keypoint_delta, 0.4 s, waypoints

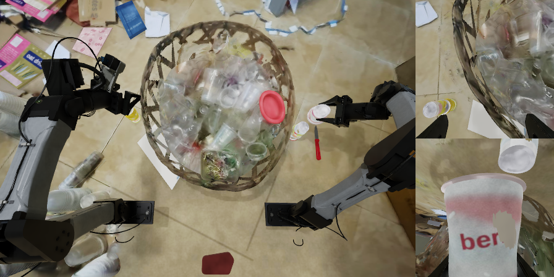R 427 707 287, -62 73 27, -16 22 -96, 56. L -257 562 296, 39 74 55, 86 -8 -50, 82. Camera 964, -1 97 25, 100 1 0

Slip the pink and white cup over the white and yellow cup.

R516556486474472498448438511 L500500500504499498496500502
